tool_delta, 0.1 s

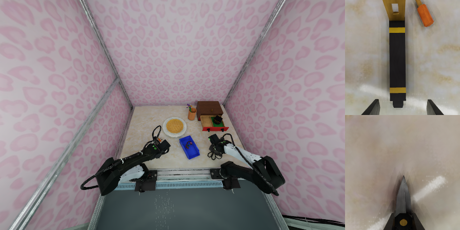R 365 871 318, 18 95 24, 80 0 -61, 18. L -125 821 302, -12 89 43, 95 -2 30, 48. Camera 887, 0 77 64, 100 1 0

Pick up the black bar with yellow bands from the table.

R500500500500500500490 L500497501504506500501
